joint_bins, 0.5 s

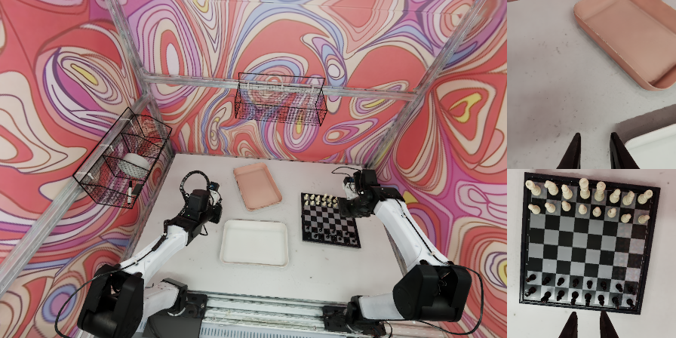R joints 3 86 74 -58 0 -1, 333 -291 171, 34 2 -94, 5 -100 0, 18. L joints -14 69 36 -8 0 1, 336 218 134, 73 -19 -66, -25 -97 0, 22. Camera -93 53 882, 65 3 -76, 7 -100 3

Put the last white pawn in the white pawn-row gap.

128 128 128 128 128 128 49 128 128 128 128 128 128 64
